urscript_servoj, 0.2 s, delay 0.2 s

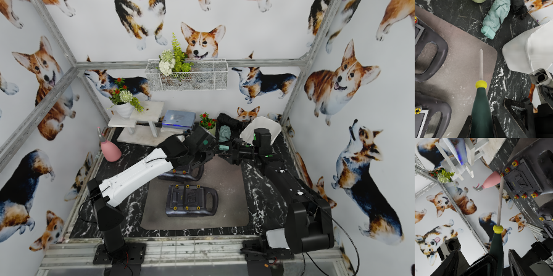R joints 6 79 56 -6 -60 95, 340 -121 251, 34 91 -24, -56 -2 -83, 52. L joints -54 107 112 -59 -12 -74, 307 -61 253, 51 -33 -79, 26 -82 51, 19. Camera -127 -58 880, 65 -1 -76, -2 -100 -1
servoj([0.0991, 1.3811, 0.9767, -0.1031, -1.0508, 1.6592]) # right
rq_move(111) # right
servoj([-0.9400, 1.8703, 1.9581, -1.0329, -0.2161, -1.2983]) # left
rq_move(202) # left

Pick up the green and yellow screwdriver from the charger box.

servoj([0.0991, 1.3733, 0.9744, -0.1030, -1.0541, 1.6593]) # right
rq_move(109) # right
servoj([-0.9874, 1.8484, 2.0199, -1.0928, -0.2945, -1.4364]) # left
rq_move(255) # left
